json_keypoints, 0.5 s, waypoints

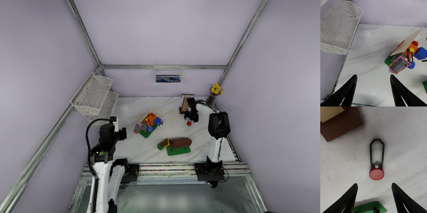R 388 -229 61, 3 0 -100, -35 -94 -1, 70. L 202 325 249, 77 8 -64, 10 -99 0, 71. Camera -125 63 892, 63 -2 -77, -1 -100 1
{"right": {"points": [384.7, -229.8, 180.6, 404.3, -187.2, 61.3, 372.6, -271.7, 60.1]}, "left": {"points": [109.8, 315.7, 325.4, 206.6, 280.1, 249.0, 197.1, 370.6, 249.1]}}

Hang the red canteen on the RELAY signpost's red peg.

{"right": {"points": [380.1, -234.3, 154.1, 397.7, -192.8, 33.9, 365.1, -277.8, 34.3]}, "left": {"points": [109.8, 315.6, 325.3, 206.6, 280.0, 248.9, 197.1, 370.8, 249.1]}}
